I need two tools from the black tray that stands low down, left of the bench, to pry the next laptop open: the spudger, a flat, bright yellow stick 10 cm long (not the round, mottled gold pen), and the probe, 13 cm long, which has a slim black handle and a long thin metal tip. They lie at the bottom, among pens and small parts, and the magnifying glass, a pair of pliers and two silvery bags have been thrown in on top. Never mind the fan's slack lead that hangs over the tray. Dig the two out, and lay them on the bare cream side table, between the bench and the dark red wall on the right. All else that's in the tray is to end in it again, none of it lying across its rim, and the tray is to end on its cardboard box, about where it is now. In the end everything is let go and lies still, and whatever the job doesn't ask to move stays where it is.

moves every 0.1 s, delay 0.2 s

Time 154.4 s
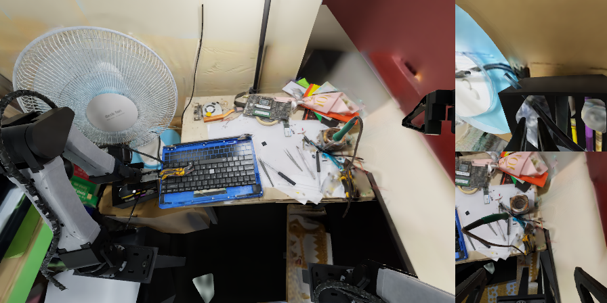C560 R590575304507589545599499487094 L407687326503594533510532406011

L501512504500500499495
L501512504500500499495
L501512503
L501511501
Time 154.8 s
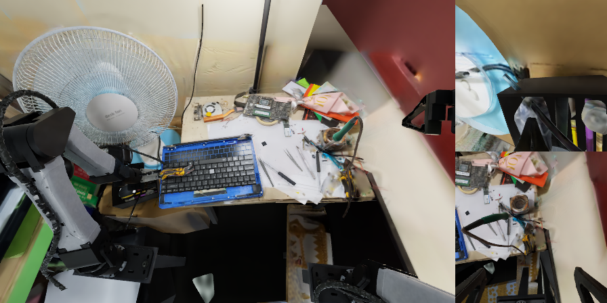C560 R590575304507589545599499487094 L407687327503594533510533406000

L501511500
L502511499
L502505491496501499506
L501498482494501499500
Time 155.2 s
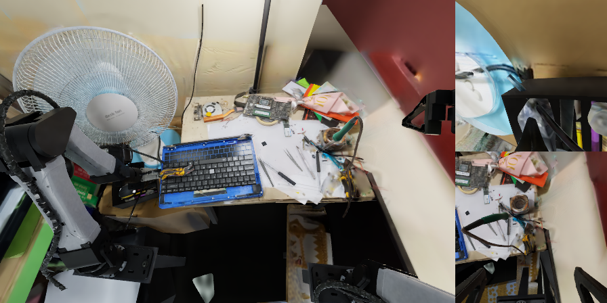C560 R590575304507589545599499487094 L406688329503594535510535407000

L500487474492501498500
L499476471493501498500
L496470478496500499500
L494469488500500500500
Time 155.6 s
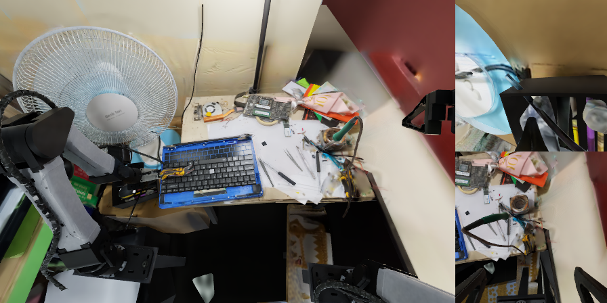C560 R590575304507589545599499487094 L406684325504595532510532406000

L498482491
L500494489497501499500
L502502488495501499500
L502503489496501499500
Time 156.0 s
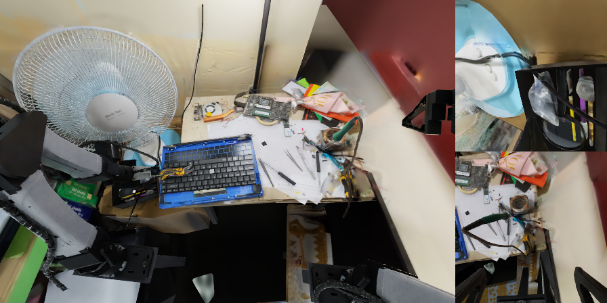C560 R590575304507589545599499487094 L405676325503593536510535407000

L501502490497500499500
L501501492
L501501493
L500499497
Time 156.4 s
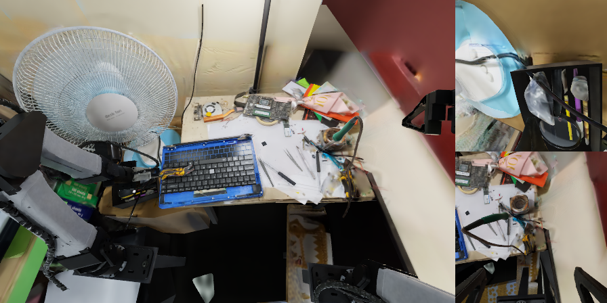C560 R590575304507589545599499487094 L405677323504594533510533406000

hold
hold
hold
hold
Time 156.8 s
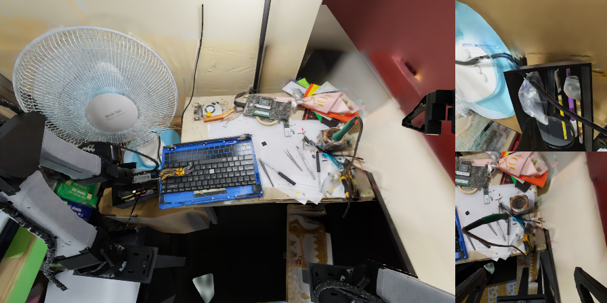C560 R590575304507589545599499487094 L405677322504595532510532406000

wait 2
L503503499499496498514
L505506498499491495508
L509512495498488493511
L511519493497486491506
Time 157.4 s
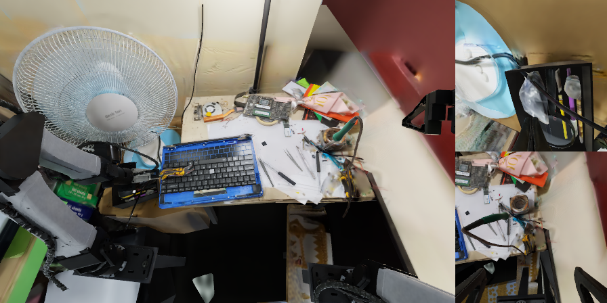C560 R590575304507589545599499487094 L405677322505594532512532406010

L511526494496488492510
L511530496496491494505
L509526498497495496500
L506521501498497498500
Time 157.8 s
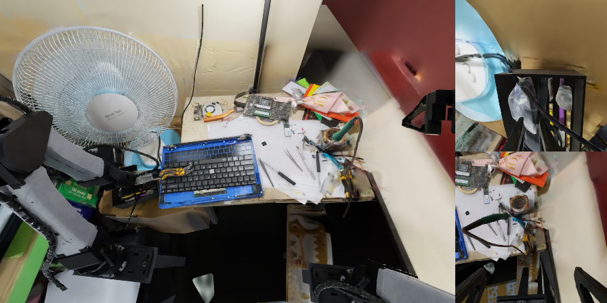C560 R590575304507589545599499487094 L407683319508596528524526406019

L503512505
L502507507
L502505506
L502505504
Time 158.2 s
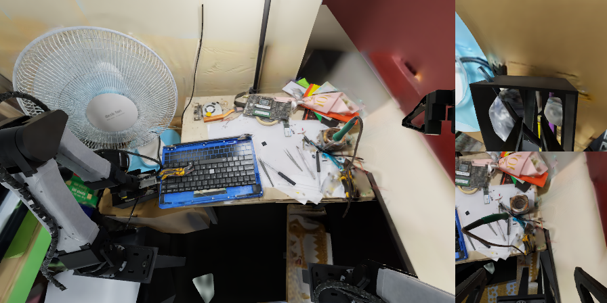C560 R590575304507589545599499487094 L408687318509596527526524406019

L503506503
L502505502
L501503501
hold
